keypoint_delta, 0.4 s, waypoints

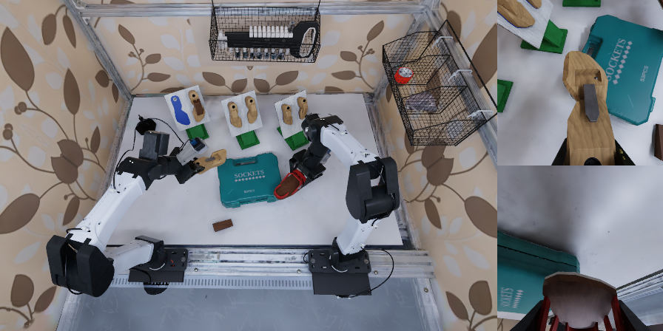R 159 836 388, -28 93 -23, 62 -1 -79, 61. L -184 758 403, 56 73 39, 54 4 -84, 34. Camera 947, -2 88 47, 100 2 0

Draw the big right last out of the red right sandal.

R500500500525500468475500532 L442536536502491502545494449
